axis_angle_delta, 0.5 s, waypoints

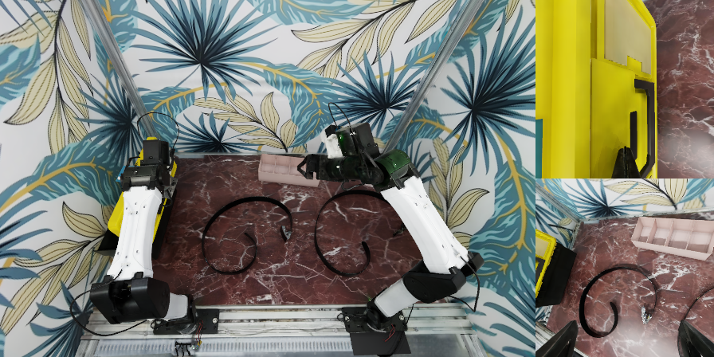R 341 -85 366, 56 45 -70, 24 -89 -38, 89. L 339 405 283, 47 45 -76, -1 -86 -51, 0. Camera -103 68 891, 61 -3 -79, -1 -100 2

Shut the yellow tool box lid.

right position: -0.1 0.0 0.1; rotation: -0.22 0.97 -0.05 0.1; gripper: 8.9
left position: 0.3 8.1 -1.3; rotation: -0.91 -0.33 -0.24 2.6
